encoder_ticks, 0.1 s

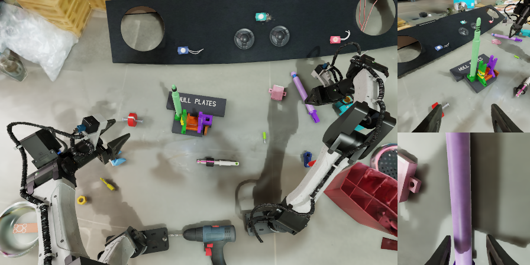R joints -39 145 125 -73 -20 -43, 408 -483 26, 17 29 -94, 9 -96 -28, 42. L joints 25 77 53 -33 66 55, 323 211 224, 58 -74 -34, -79 -62 0, 59. Camera 87 17 829, 30 -5 -95, -15 -99 0
1609,3694,3471,1219,1824,1558,42,2333,2925,2650,1668,2802,2676,59

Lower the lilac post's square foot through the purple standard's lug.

1615,3693,3451,1246,1797,1559,42,2333,2925,2650,1668,2802,2676,60
